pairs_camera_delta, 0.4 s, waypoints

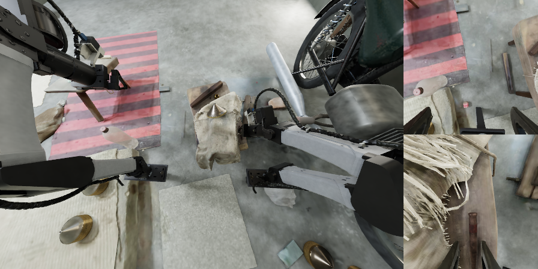R 226 -21 638, -26 -2 96, 96 2 26, 27. L -331 -177 415, 3 -7 100, 100 2 -2, 93. Camera 884, -3 -40 -92

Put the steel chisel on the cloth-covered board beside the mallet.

R: position x=+3 y=+9 z=+6 rotation rx=-1.5 ry=+0.9 rz=-0.4 grip=-1 | L: position x=+0 y=+0 z=+0
